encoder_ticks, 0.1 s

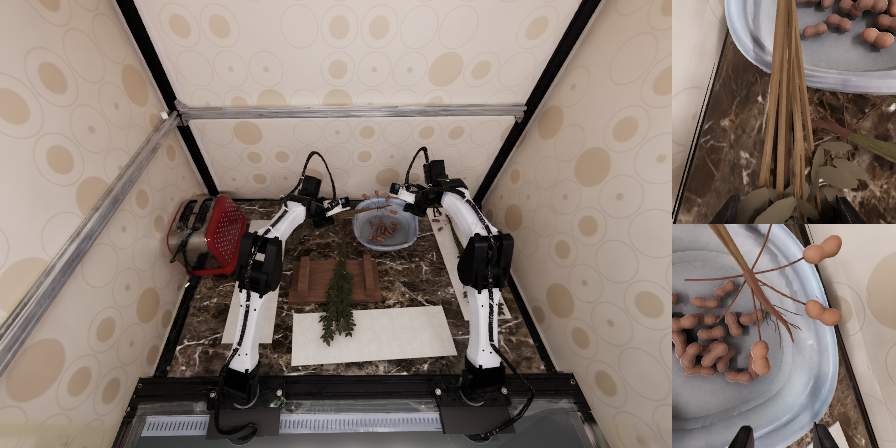R joints 7 133 127 -50 -14 -64, 577 -205 155, 51 29 -81, 84 -35 41, 34. L joints -20 136 118 -35 19 59, 560 76 112, 44 -47 -76, -90 -23 -38, 51. Camera -127 67 896, 64 -1 -77, -1 -100 0
2127,3565,3493,1475,1889,1318,34,1824,3592,3394,1644,2263,2721,51

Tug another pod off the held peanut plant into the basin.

2151,3639,3530,1487,1881,1297,34,1824,3592,3394,1644,2263,2721,12
